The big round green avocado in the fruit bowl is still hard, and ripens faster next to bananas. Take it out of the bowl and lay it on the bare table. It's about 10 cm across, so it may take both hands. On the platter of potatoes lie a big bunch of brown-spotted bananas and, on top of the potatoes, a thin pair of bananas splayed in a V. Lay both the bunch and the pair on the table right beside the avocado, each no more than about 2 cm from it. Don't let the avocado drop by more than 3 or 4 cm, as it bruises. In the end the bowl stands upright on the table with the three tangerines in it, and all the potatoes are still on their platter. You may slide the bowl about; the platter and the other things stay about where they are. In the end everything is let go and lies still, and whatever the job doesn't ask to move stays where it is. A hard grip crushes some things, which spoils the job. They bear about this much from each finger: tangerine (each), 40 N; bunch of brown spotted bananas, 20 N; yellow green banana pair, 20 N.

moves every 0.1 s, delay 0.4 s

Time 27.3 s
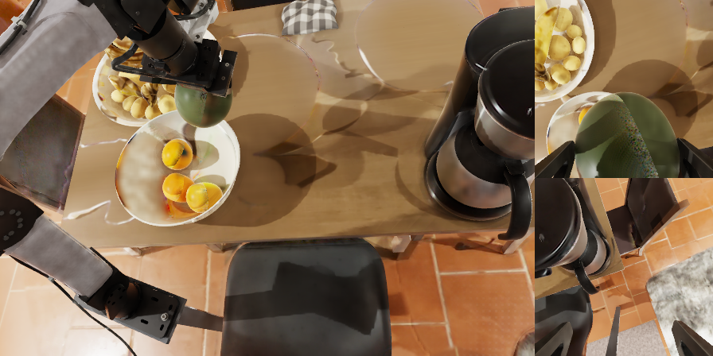C564 R588593283515587546595500468092 L458618353501596529594509467091

L529528513497514508490
L527535511496515509490
L525539509495515509490
L522537508496514509490
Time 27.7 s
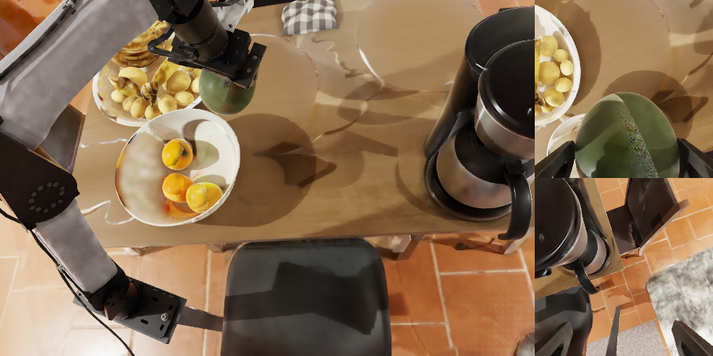C564 R588593283515587546595500468092 L469620359501596530588513454091

L519543505496514508490
L516547503495514509490
L511545500495512508490
L503551495493512510490
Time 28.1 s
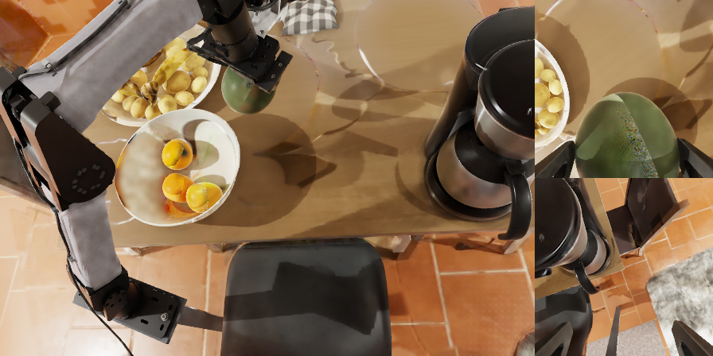C564 R588593283515587546595500468092 L477629363498596526580517442091

L500551493493510509490
L497549490493509510490
L497542489493507509490
L496539490493506508490
